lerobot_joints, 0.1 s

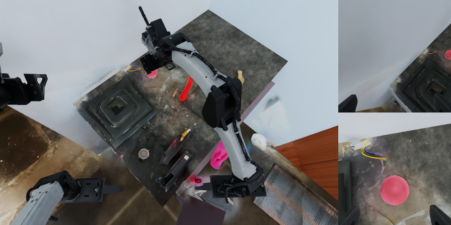R joints 33 146 141 -56 -2 -1, 508 22 101, 40 30 -87, 56 -83 -2, 86. L joints 19 52 65 -47 16 11, 279 356 311, 84 0 -54, -1 -100 -1, 94. Camera 1 -2 704, 41 -6 -91, -3 -100 6
{"right_j1.pos": 32.8, "right_j2.pos": 145.5, "right_j3.pos": 141.0, "right_j4.pos": -55.7, "right_j5.pos": -1.6, "right_j6.pos": -0.7, "right_grip.pos": 92, "left_j1.pos": 18.6, "left_j2.pos": 52.0, "left_j3.pos": 65.2, "left_j4.pos": -47.0, "left_j5.pos": 15.6, "left_j6.pos": 10.8, "left_grip.pos": 100}

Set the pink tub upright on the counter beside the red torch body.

{"right_j1.pos": 33.3, "right_j2.pos": 146.2, "right_j3.pos": 141.7, "right_j4.pos": -56.2, "right_j5.pos": -0.5, "right_j6.pos": -0.1, "right_grip.pos": 92, "left_j1.pos": 18.6, "left_j2.pos": 52.0, "left_j3.pos": 65.2, "left_j4.pos": -47.0, "left_j5.pos": 15.6, "left_j6.pos": 10.8, "left_grip.pos": 100}
